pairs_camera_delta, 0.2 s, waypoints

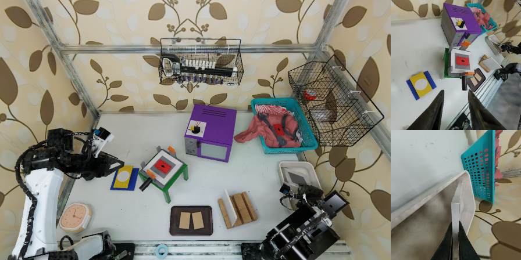R 455 245 880, 10 -30 95, 32 -89 -32, 7. L -273 113 717, 62 10 78, 75 22 -63, 40. Camera 907, -1 -63 -78

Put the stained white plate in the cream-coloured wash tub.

R: position x=+9 y=-1 z=+4 rotation rx=+1.7 ry=+2.8 rz=-1.8 grip=-7
